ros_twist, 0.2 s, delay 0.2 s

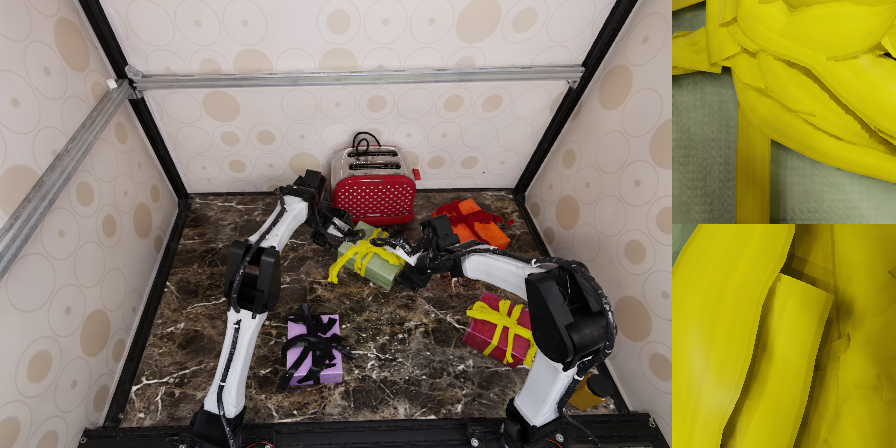R 396 -123 60, 39 38 -84, 82 -56 12, 71. L 498 36 79, 8 -62 -78, -73 50 -47, 70. Camera -121 77 877, 64 -2 -77, -3 -100 0

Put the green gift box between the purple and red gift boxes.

right_twist: {linear: {x: 0.000, y: -0.001, z: 0.003}, angular: {x: 0.00, y: -0.02, z: 0.00}}
right_gripper: {position: 0.070}
left_twist: {linear: {x: 0.000, y: 0.003, z: 0.003}, angular: {x: 0.00, y: 0.00, z: 0.00}}
left_gripper: {position: 0.070}
